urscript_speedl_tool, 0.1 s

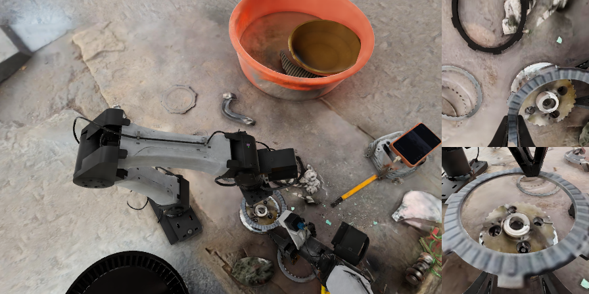R 147 763 131, -65 47 60, 70 4 72, 51. L 88 703 217, 20 98 8, 41 -1 -91, 11. Camera 793, 0 90 43, 100 0 0

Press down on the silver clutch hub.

speedl(in_tool([-0.022, 0.000, 0.010, 0.00, 0.00, 0.00]), a=5) # right
rq_move(137) # right
speedl(in_tool([-0.001, -0.007, 0.006, -0.02, 0.00, -0.02]), a=5) # left
rq_move(255) # left
